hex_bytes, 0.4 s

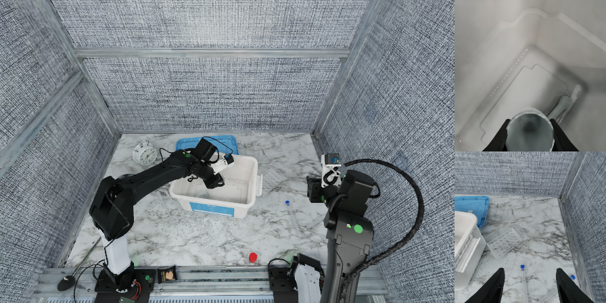R 291 571 365, 3 51 86, 100 -4 -1, 54. L -31 745 471, 48 85 21, 45 -3 -89, 42. Camera 877, 0 77 64, 100 0 0

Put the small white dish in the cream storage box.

80080080080080080069B841856A3B7C679D86EFFF
